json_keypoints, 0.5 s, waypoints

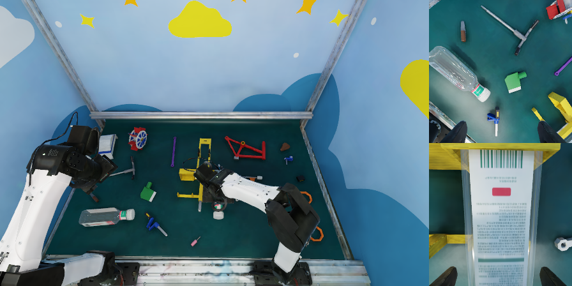R 267 -85 52, 27 -3 -96, -5 -100 2, 79. L 246 306 262, 33 13 -93, 75 -63 18, 68. Camera -99 -61 871, 63 -1 -78, -1 -100 0
{"right": {"points": [235.2, -81.5, 167.5, 269.3, -35.4, 51.0, 264.8, -134.7, 52.8]}, "left": {"points": [206.1, 290.8, 374.3, 279.2, 278.4, 270.1, 212.7, 334.0, 254.2]}}

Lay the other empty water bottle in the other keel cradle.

{"right": {"points": [229.9, -82.5, 174.5, 264.9, -36.2, 58.2, 260.1, -136.0, 59.9]}, "left": {"points": [222.3, 303.5, 302.4, 290.3, 314.9, 192.4, 196.1, 343.7, 181.7]}}
